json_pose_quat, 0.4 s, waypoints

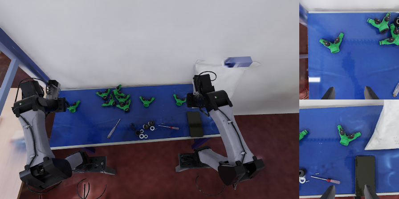R 263 -269 235, 46 0 -89, -2 -100 -1, 41. L 264 389 233, 48 -1 -88, 0 -100 1, 41. Camera -100 -39 951, 46 -1 -89, -3 -100 0
{"right": {"position": [0.263, -0.269, 0.235], "rotation": [0.002, -0.971, 0.009, -0.237], "gripper": 0.041}, "left": {"position": [0.264, 0.389, 0.233], "rotation": [0.005, 0.969, 0.002, 0.245], "gripper": 0.041}}

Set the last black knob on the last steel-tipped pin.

{"done": true}
